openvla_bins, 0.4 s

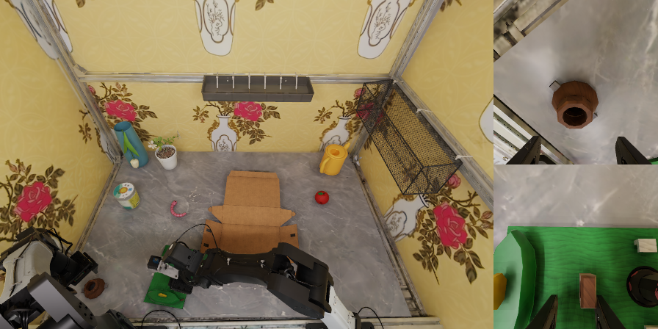R -231 364 758, -59 47 66, 14 -74 66, 31. L -493 351 709, -1 65 76, 55 -63 55, 62. Camera 845, 1 -66 -75

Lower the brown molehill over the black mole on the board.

133 125 124 128 128 128 93 128 128 127 128 128 128 178
